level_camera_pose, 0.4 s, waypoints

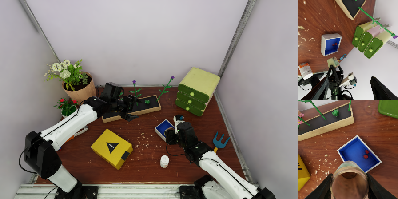R 106 751 385, -31 67 68, 95 29 14, 55. L -68 639 464, 72 63 29, 29 -66 69, 73. Camera 877, -1 77 64, 100 2 0
R526688346469567568595529514055 L483660366572563529529434569073

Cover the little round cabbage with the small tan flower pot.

R512675358451532581579555527049
